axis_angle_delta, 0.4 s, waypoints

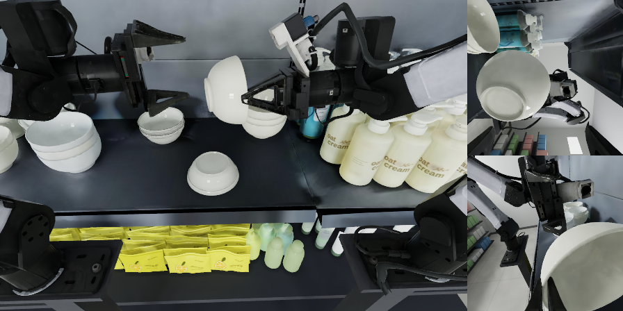R 196 -25 206, -1 99 -10, 98 -1 -18, 4. L 226 91 242, 22 -97 -3, -7 -4 100, 91. Camera -168 11 393, 75 -3 -66, -3 -100 0

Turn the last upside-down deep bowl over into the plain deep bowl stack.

right position: 3.3 -1.4 0.7; rotation: -0.73 -0.65 -0.21 20.5; gripper: 0.0
left position: -0.8 3.5 -0.4; rotation: 0.68 -0.68 0.27 19.0; gripper: 9.2
